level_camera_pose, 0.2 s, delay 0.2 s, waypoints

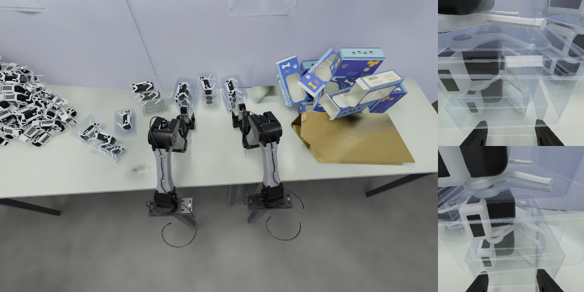R 84 946 705, -26 20 94, 96 0 26, 53. L -197 948 695, 12 21 97, 99 1 -13, 52. Camera 987, -2 89 46, 100 2 0
R521736426474520594596500526053 L451737424512521597599501487052

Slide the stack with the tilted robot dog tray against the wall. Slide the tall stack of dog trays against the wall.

R513739438495520598600501504052 L457738435494518598600500506053
